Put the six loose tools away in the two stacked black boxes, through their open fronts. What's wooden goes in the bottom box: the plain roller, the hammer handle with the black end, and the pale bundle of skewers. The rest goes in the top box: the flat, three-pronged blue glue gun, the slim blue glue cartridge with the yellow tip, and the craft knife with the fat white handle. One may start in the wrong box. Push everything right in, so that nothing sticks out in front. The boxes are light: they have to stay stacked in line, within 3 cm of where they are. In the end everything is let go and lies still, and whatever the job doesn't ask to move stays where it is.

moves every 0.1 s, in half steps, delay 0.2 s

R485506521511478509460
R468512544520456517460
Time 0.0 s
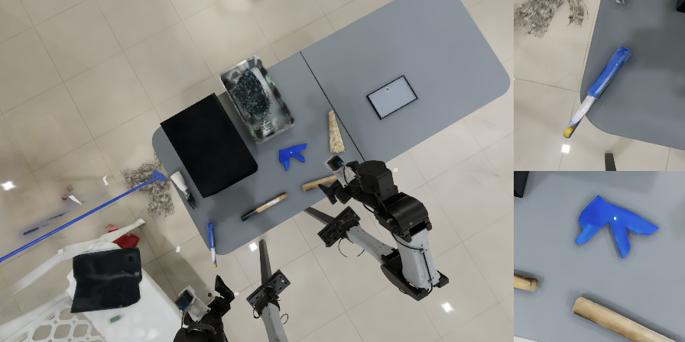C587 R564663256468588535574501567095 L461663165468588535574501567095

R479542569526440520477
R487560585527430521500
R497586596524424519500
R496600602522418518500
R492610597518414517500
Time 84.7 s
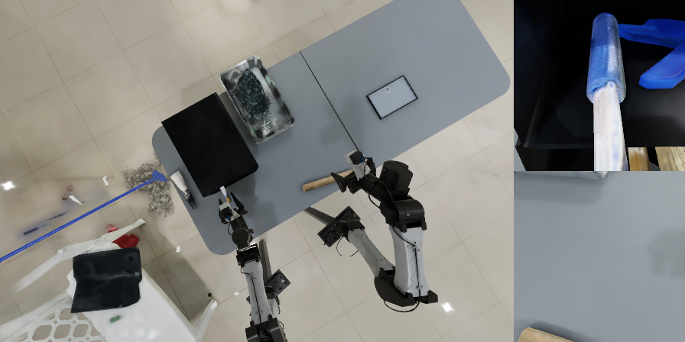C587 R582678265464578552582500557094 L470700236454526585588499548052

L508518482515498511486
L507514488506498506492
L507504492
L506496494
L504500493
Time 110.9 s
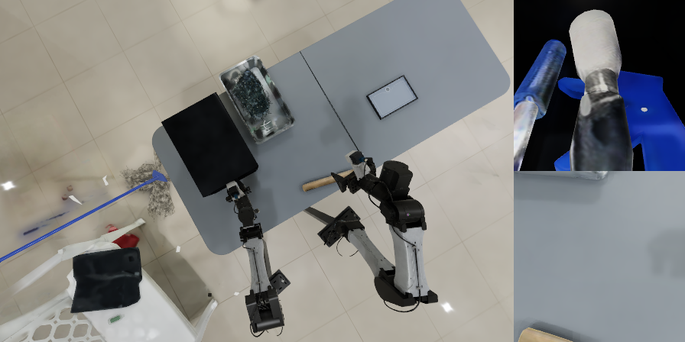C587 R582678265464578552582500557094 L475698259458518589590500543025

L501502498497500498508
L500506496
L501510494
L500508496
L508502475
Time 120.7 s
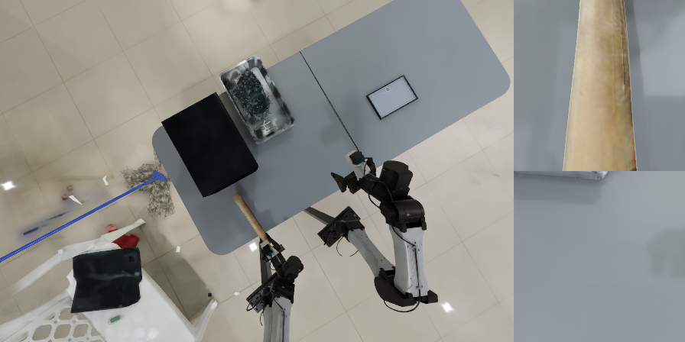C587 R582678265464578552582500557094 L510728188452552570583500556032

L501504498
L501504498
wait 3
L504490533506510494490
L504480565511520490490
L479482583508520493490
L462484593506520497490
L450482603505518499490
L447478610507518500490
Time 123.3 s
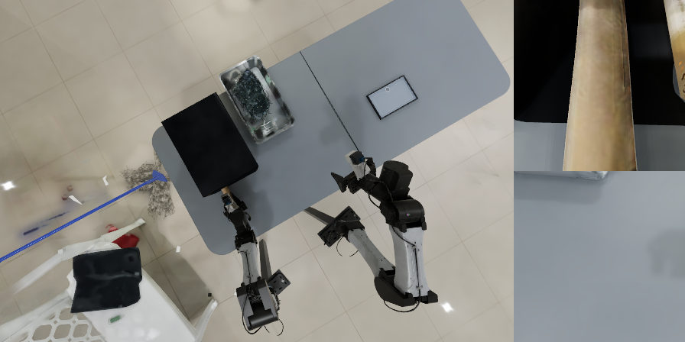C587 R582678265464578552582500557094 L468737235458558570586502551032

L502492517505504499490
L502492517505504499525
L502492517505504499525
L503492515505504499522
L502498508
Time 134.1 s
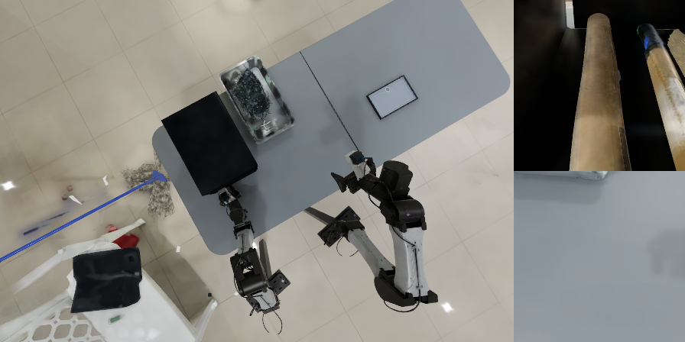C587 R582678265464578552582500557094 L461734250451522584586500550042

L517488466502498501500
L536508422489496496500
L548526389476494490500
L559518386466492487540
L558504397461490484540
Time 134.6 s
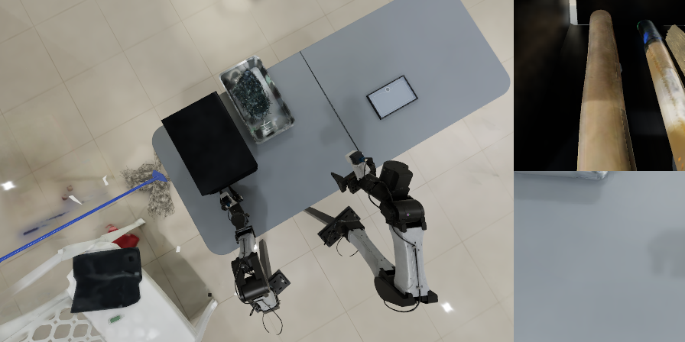C587 R582678265464578552582500557094 L464733242451525583586501550042

L559484423463500481535
L562480434462508478514
L549502427459506479507
L543526414454502480500
L546538432460502481500
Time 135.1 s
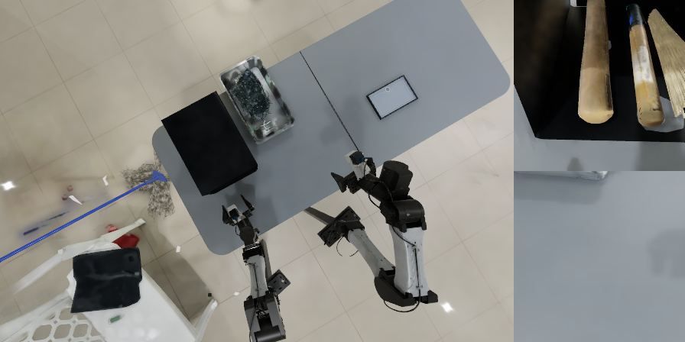C587 R582678265464578552582500557094 L475720229454537580587500550094

L551532456471504486500
L540536475478504490500
L524540479482502492500
L505540480484498495500
L503534483487498495500
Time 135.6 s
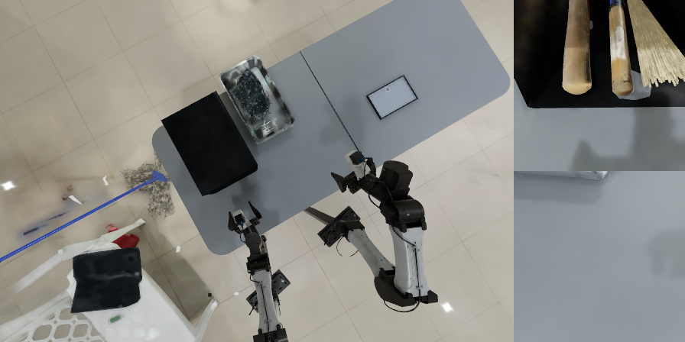C587 R582678265464578552582500557094 L484716223460549578589499546094

L502530485489498496500
L501528487490498497500
L500524488492498498500
L501520491494498499500
L501518491494498499500
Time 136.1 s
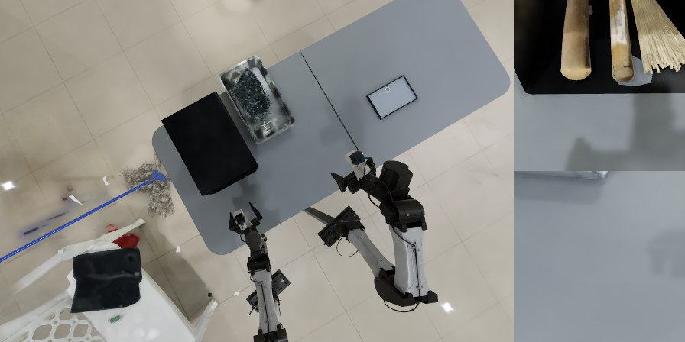C587 R582678265464578552582500557094 L484718222460551576588499547094

L499514495
L498512496
L497508498
L498506499
hold
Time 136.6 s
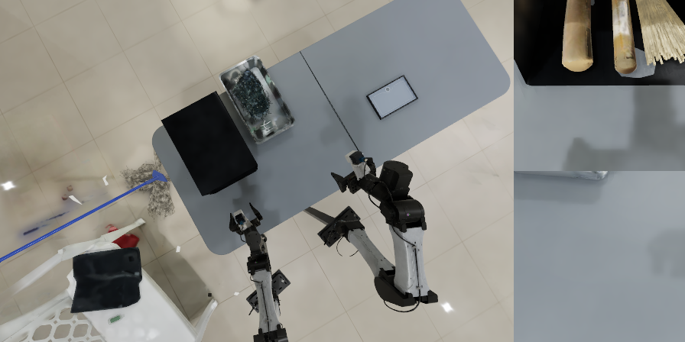C587 R582678265464578552582500557094 L484720221460554574588500547094

hold
hold
hold
hold
hold
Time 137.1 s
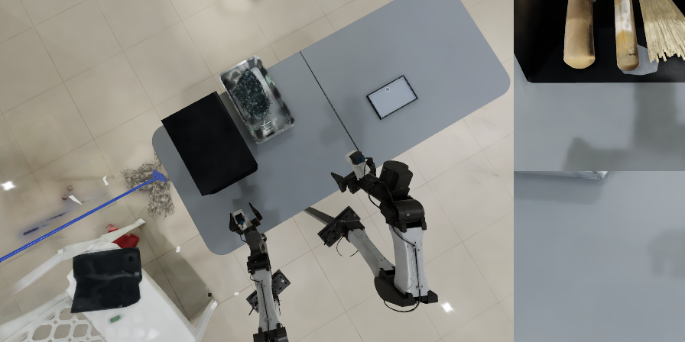C587 R582678265464578552582500557094 L484720220460554574588500548094

hold
hold
hold
hold
hold
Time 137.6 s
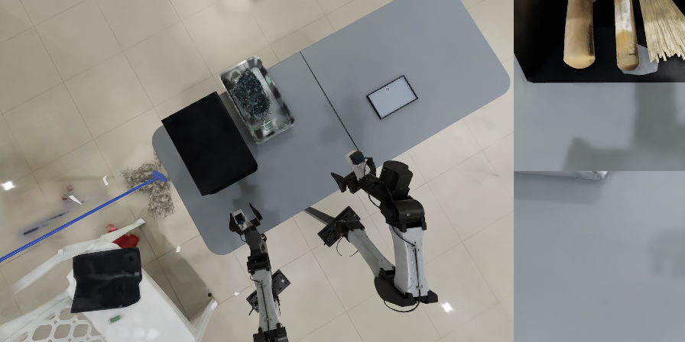C587 R582678265464578552582500557094 L484720220460554574588500548094

hold
hold
hold
hold
hold
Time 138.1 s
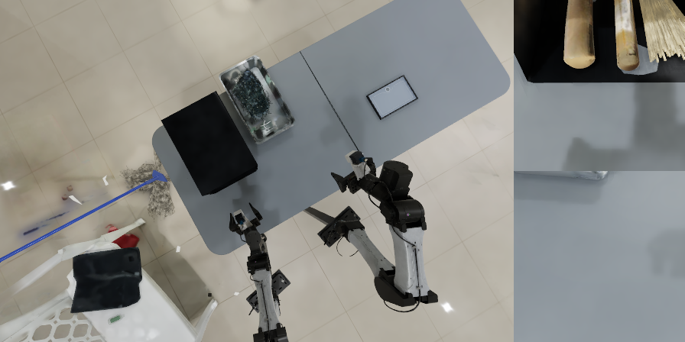C587 R582678265464578552582500557094 L484720220460554574588500548094

done
